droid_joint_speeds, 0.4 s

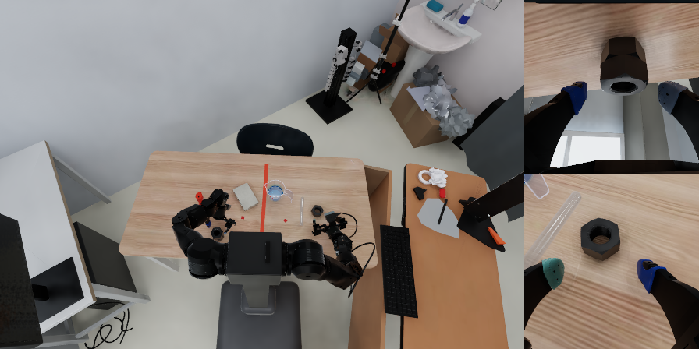R joints -2 47 -24 55 34 20 19, 271 -296 49, 79 24 -57, 30 -95 1, 77. L joints -52 -33 79 64 -68 12 89, 211 198 65, -46 16 -87, -34 -94 0, 76. Camera -163 -38 1292, 47 3 -88, 2 -100 -2

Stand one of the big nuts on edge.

[0.00, 0.00, 0.00, 0.00, 0.00, 0.00, 0.00, 0.19, 0.06, 0.03, 0.01, -0.10, 0.00, -0.04, -0.05, 0.19]
